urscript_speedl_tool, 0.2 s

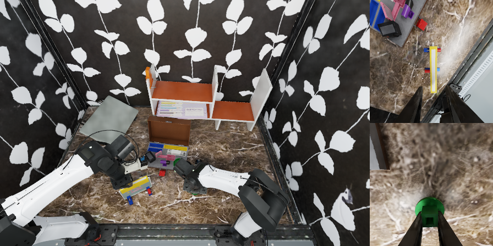R 62 859 325, 5 98 21, 99 -1 -17, 26. L -218 718 300, 17 98 8, 46 0 -89, 44. Camera 882, 1 76 65, 100 -2 0

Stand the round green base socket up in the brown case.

speedl(in_tool([0.008, -0.006, -0.051, 0.02, -0.10, -0.28]), a=5) # right
rq_move(255) # right
speedl(in_tool([0.000, 0.000, 0.000, 0.00, 0.00, 0.00]), a=5) # left
rq_move(138) # left
